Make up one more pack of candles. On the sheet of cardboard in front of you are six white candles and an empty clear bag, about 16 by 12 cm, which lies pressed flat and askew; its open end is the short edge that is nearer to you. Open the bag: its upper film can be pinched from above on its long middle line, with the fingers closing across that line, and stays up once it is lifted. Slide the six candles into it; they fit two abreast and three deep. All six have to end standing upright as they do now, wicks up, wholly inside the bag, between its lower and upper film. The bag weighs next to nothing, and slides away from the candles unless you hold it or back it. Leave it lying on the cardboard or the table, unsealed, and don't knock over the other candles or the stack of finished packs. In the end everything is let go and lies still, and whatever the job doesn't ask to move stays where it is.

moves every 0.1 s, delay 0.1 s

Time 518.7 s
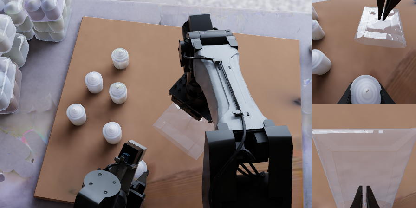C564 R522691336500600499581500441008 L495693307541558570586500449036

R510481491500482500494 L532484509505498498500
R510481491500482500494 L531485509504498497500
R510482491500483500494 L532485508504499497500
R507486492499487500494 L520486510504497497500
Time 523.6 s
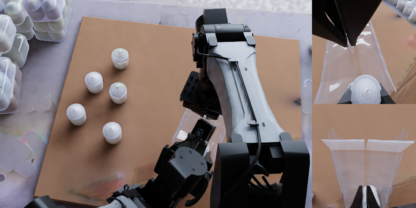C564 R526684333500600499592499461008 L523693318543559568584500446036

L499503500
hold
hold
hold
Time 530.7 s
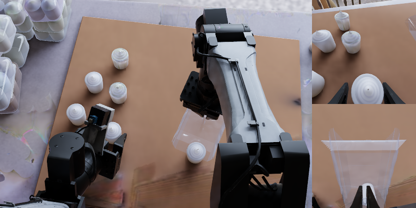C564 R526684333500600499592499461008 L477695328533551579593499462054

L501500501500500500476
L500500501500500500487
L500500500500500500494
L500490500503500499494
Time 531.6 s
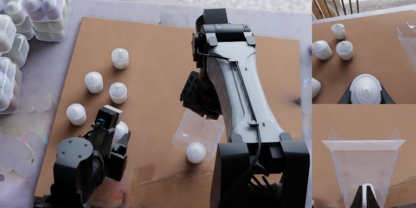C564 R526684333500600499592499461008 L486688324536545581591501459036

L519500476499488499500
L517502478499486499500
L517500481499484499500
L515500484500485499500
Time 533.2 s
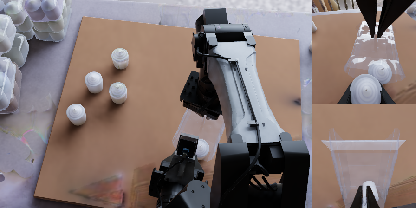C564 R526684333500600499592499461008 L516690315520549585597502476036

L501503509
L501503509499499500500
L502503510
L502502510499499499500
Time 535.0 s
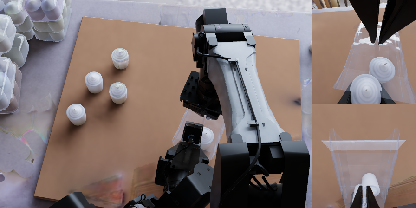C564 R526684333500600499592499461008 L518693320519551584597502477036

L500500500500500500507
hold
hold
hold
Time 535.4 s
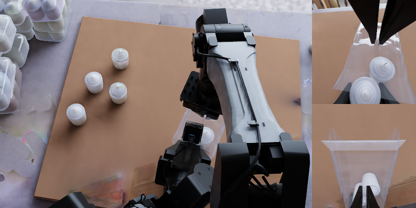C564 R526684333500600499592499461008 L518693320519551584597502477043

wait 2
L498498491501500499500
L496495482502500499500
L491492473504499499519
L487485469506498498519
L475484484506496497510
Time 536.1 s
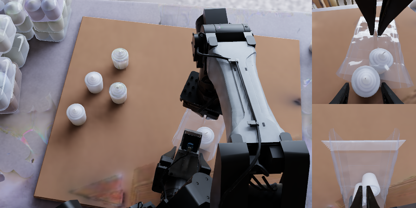C564 R526684333500600499592499461008 L516693313520550584597503475061

L463486500505495497500
L460491509504495498500
L460492512503497498500
L465491511503500498500
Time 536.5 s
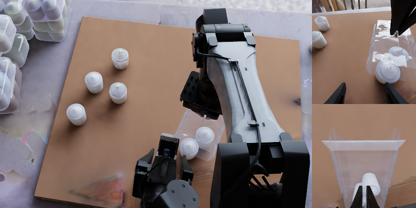C564 R526684333500600499592499461008 L503690315514548587598503482061

L467490511503501498500
L469490511504502498500
L469492511503503498500
L470492510503504498500
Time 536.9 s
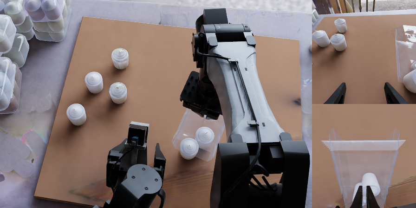C564 R526684333500600499592499461008 L490689321510547588599502487061

L470491511504504498500
L472490511504505498500
L473491511504505499500
L473490511504505499500
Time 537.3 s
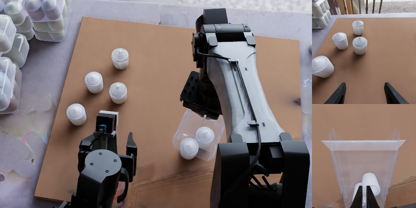C564 R526684333500600499592499461008 L476688326508546588600501491061

L474489511505506499500
L476489510505506499500
L488490508505506499500
L493490508504507499500
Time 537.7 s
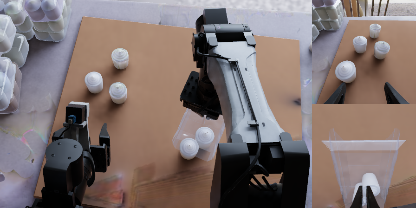C564 R526684333500600499592499461008 L464687329506545589600501493061

L494491509504506499500
L490490510504504499500
L493492508504504499500
L496492507504504499500
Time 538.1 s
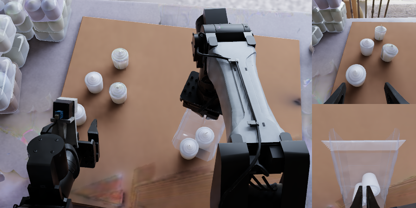C564 R526684333500600499592499461008 L460687331508545589600500491061

L497491507504504499500
L497490507504503499500
L497490507504503500500
L497492506503503500500
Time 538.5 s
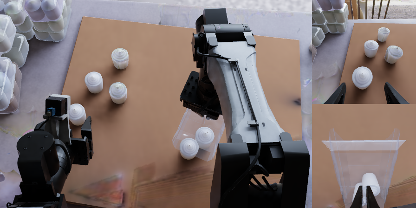C564 R526684333500600499592499461008 L457686333509544590600500490061

L498494505503502500500
L500495504503502500500
L503495503502503499500
L503493503503502499500
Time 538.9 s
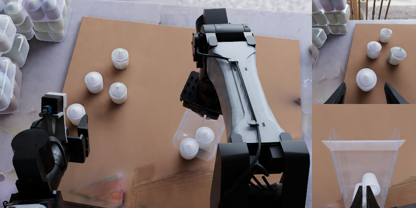C564 R526684333500600499592499461008 L456686333509544589600500490061

L503492504503502500500
L503494503503502500500
L503493503503502500500
L503494502503502500500
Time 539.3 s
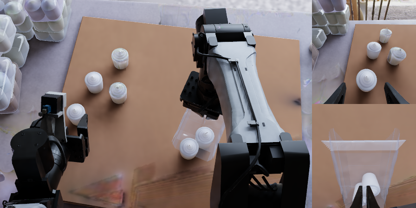C564 R526684333500600499592499461008 L456686334510543590599500489061

L502495502
L501496502
L501498501
hold
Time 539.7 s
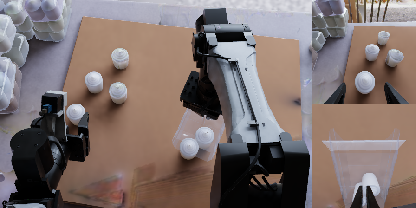C564 R526684333500600499592499461008 L457684334511541590599500488061

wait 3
L500502499
hold
L501510503497500500500
L501517506494500500500
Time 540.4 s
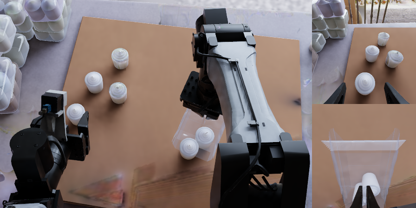C564 R526684333500600499592499461008 L457685334511541590599500488061

L501516507494499500500
L500512508496499500492
L500511506496499501492
L500513505495499501500
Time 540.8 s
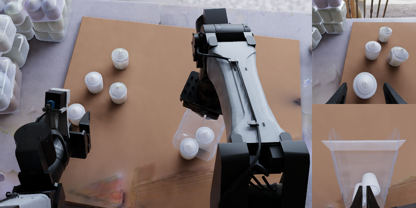C564 R526684333500600499592499461008 L457689336511546588599499488056

L500510504496499501500
L500510504497499501500
L499512502496499501500
L499512502496499501500
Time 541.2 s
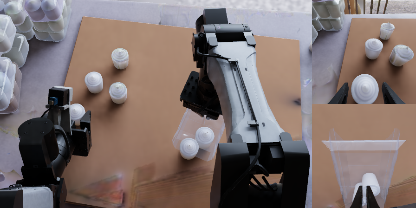C564 R526684333500600499592499461008 L457693338512549586599499487054

L499508504497499501500
L499505503
L499504501
L500504499
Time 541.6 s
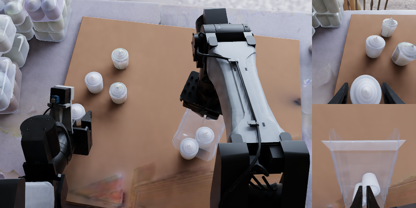C564 R526684333500600499592499461008 L457694339512550586599499487054

L500504499
L499503499
L499503499
L499503499
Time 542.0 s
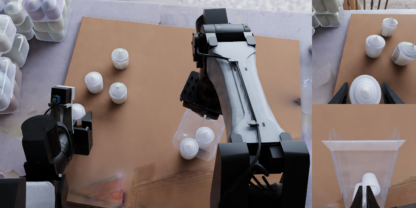C564 R526684333500600499592499461008 L457694339511551586599499488054

L500502499
L500502499
hold
hold
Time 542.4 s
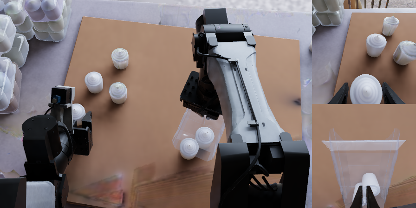C564 R526684333500600499592499461008 L457695339510551585599499488054

hold
hold
hold
L500499501500500500476
L500499501500500500476
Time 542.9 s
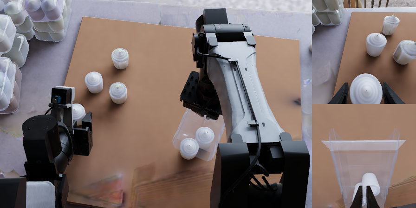C564 R526684333500600499592499461008 L457695339510552585599499488043

L500500501500500500488
L500500501500500500495
L500490500503500500495
L501480500507500500495
L514477492507503499505
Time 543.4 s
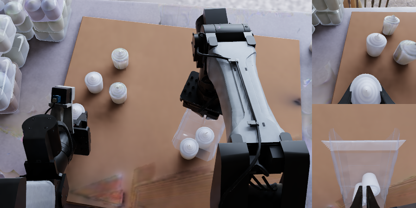C564 R526684333500600499592499461008 L457694339510551585599499488035

L526476483507505499500
L524484483505505499500
L525493481502505499500
L526499479500504499500
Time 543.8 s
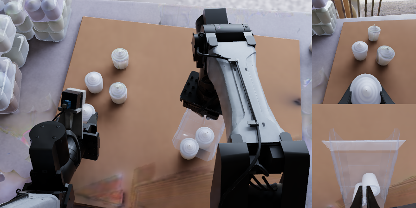C564 R526684333500600499592499461008 L465688335517546587598501481035

L530499476500505499500
L534497474500506498500
L532497475500504498500
L530499476500504498500
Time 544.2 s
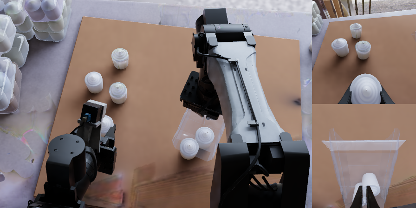C564 R526684333500600499592499461008 L477688327525546585596502471035

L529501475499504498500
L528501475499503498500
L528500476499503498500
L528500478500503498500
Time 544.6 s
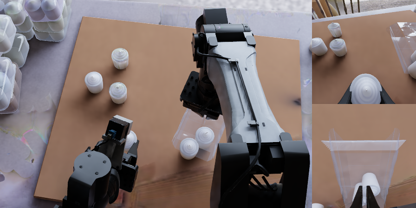C564 R526684333500600499592499461008 L490688319534546582592501461035

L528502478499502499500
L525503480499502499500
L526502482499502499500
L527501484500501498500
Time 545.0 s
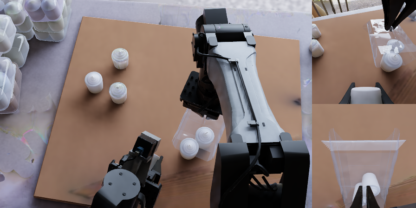C564 R526684333500600499592499461008 L501688312540547578588502453030

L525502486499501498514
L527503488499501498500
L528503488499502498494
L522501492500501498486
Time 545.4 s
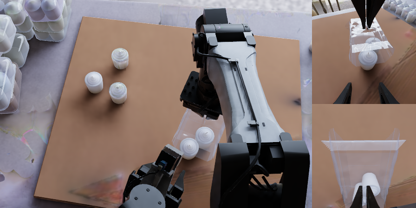C564 R526684333500600499592499461008 L512690306546548575585502447038

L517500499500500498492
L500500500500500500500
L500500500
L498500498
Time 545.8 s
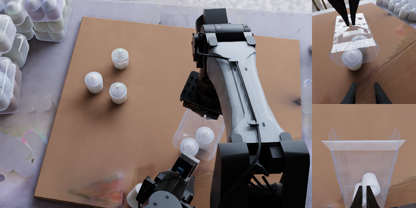C564 R526684333500600499592499461008 L516691304547550573583503445030

L499500498
L495499497
L492498496
L489497495
L488497495501500499500
L487499494
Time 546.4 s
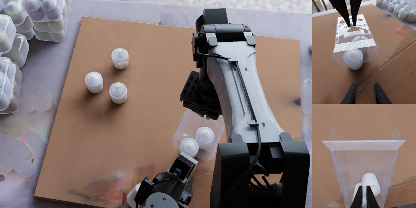C564 R526684333500600499592499461008 L515689303548548574583502445030

L486501494501500500500
L486500494
L486500494501500499500
L486496495500500500500
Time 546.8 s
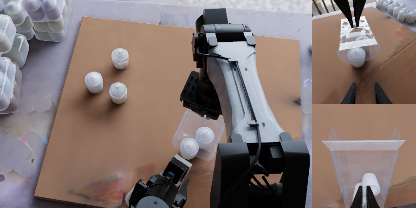C564 R526684333500600499592499461008 L512688302548546574583503444030

L487492495
L488487494497501502500
L488487494496501503500
L486489493495505504532
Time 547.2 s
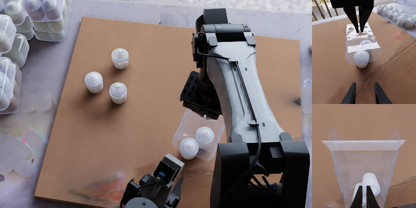C564 R526684333500600499592499461008 L509682302549544575583502445030

L485491491494509505532
L481497487494514505516
L482499483494519505500
L483501479494523505500
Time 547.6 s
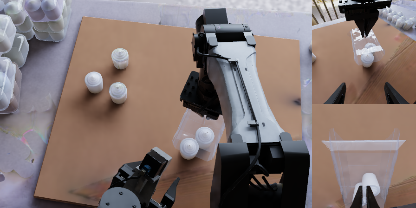C564 R526684333500600499592499461008 L503677302551546573581502441061

L487502476494526504500
L490503475495529503500
L492504473495530502500
L493505472496531500500
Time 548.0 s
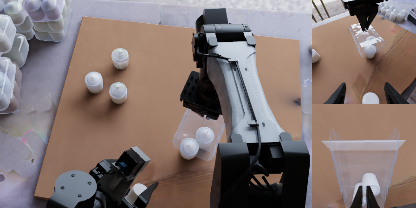C564 R526684333500600499592499461008 L493676300561551561569503428061

L495505472497531499500
L496506472498530498500
L499503474499528497500
L500500476500525496500
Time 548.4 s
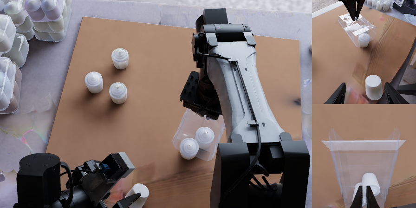C564 R526684333500600499592499461008 L488679296569555546555501416061

L504497480502519496500
L503496482502516496500
L502497484501513496500
L499497487500511495500
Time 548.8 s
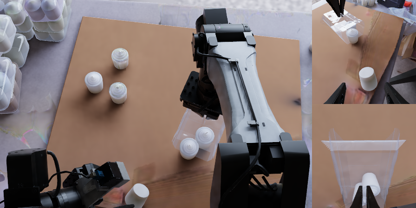C564 R526684333500600499592499461008 L486680293576556533539501408061

L499498487499511495500
L499498486499511495500
L500495488501509495500
L503494489501507495500
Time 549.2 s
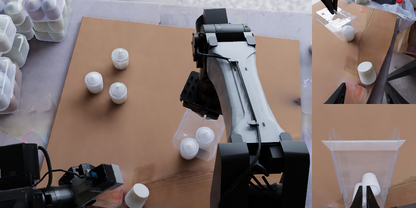C564 R526684333500600499592499461008 L483682292578557526532500405061

L505494490500504494500
L505493492499502494500
L505493494498501494500
L505493494498501494500
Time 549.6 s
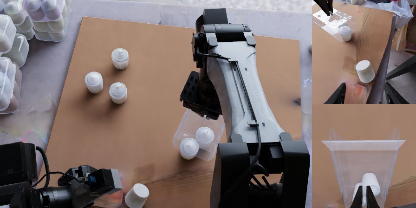C564 R526684333500600499592499461008 L484682291579556524528502404061

L504494496498500495500
L503496497499500496500
L501498498
hold
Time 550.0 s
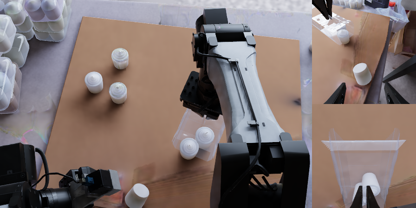C564 R526684333500600499592499461008 L485680289582553523528499404061

hold
hold
hold
L501502500498495503506
L501502500496490505506
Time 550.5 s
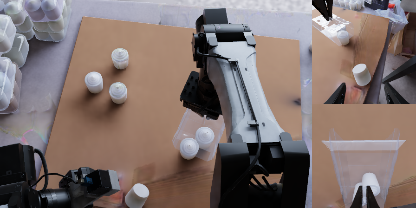C564 R526684333500600499592499461008 L485680289582552524528499404064

L501504499495486508500
L500507500493483509500
L498510502491481510500
L496511504490479510500
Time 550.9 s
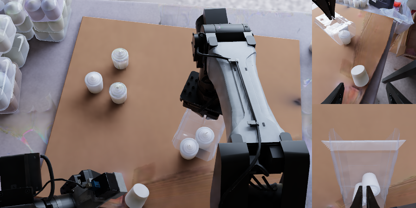C564 R526684333500600499592499461008 L486679288577556530536500407067

L495511506491478510500
L493511507492476510500
L492511508492476510500
L491510509493475511500
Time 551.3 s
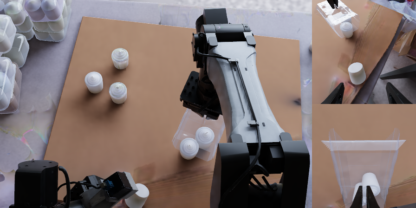C564 R526684333500600499592499461008 L488680286568565535548497413067

L491510511495475510500
L491509512496476510500
L492512516499480508500
L494515518501484505500
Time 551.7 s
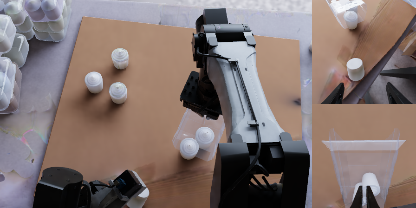C564 R526684333500600499592499461008 L489682285556573538560496420067

L496517520503487503500
L499518520504490502500
L501514522506493501500
L502510522507494501500
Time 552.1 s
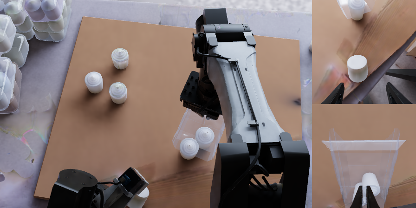C564 R526684333500600499592499461008 L489690287550577539567494426067

L502505521508495501500
L503502519508495500491
L502502518508495500491
L501503516507495500495
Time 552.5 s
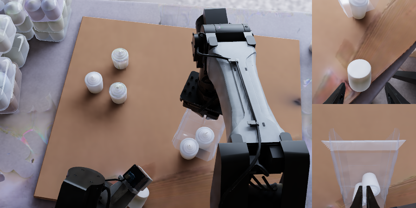C564 R526684333500600499592499461008 L490693289550577540567495426059

L501504516506495501500
L501504516506496501500
L501504515506496501500
L500502514506496500500
